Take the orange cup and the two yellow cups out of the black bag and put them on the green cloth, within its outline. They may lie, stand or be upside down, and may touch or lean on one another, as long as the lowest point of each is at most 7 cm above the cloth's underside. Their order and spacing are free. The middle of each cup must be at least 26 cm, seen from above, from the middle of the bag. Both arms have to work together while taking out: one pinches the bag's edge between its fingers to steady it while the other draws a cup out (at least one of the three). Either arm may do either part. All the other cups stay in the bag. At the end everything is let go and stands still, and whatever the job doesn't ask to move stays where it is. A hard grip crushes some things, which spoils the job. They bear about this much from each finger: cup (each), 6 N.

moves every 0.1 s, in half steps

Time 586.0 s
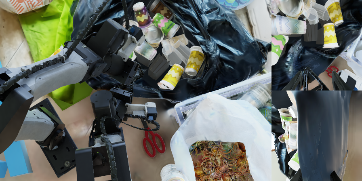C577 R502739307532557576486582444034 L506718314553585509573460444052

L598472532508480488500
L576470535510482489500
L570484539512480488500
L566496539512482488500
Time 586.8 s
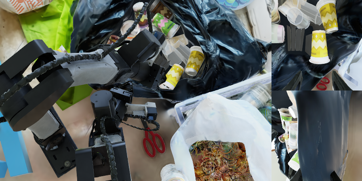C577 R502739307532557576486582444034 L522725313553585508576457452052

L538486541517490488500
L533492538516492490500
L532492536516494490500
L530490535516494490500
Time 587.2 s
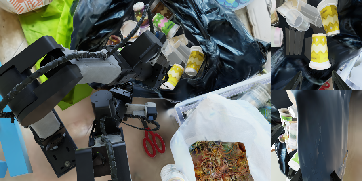C577 R502739307532557576486582444034 L523728314553584509577456453052

L529490532516494490500
L527492531515496492500
L525492530515496492500
L522488528514496494500
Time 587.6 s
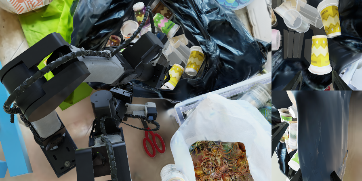C577 R502739307532557576486582444034 L525730314554584509577456453052

L520482528515494492500
L520478528515494492500
L518478527514496494500
L516480526513496495500
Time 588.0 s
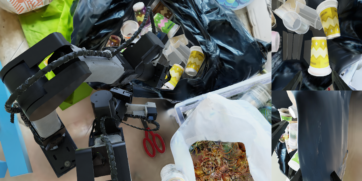C577 R502739307532557576486582444034 L525730315555583510576456453052

L515482523513496495500
L515482523512496495500
L515482519510496494500
L511486514506498496500
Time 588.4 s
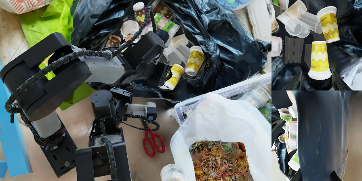C577 R502739307532557576486582444034 L526729317555582515577457452052

L507488508
L505492504
hold
hold
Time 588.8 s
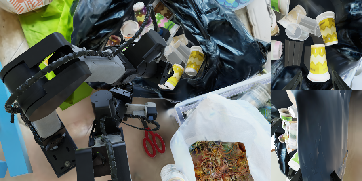C577 R502739307532557576486582444034 L527728318556581516576457452052

hold
L511514501
L523528502
L534542508498498499500
L534554508
L530552510
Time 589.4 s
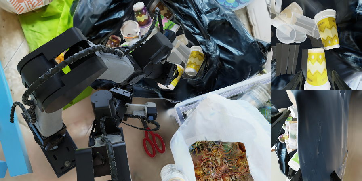C577 R502739307532557576486582444034 L532733319556582515576457452052

L530546512
L528536511
L522532511
L516530508
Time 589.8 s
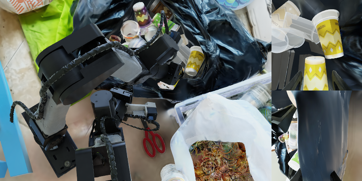C577 R502739307532557576486582444034 L536738320556581516576456452053

L511530505
L504526500501500503495
L501520498501500503495
L498516499499500502495
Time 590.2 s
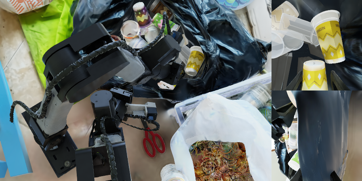C577 R502739307532557576486582444034 L538739321557581517576456452048

L496516500499498502495
L496516500499498502495
L495516497498500504495
L495516497498500504495
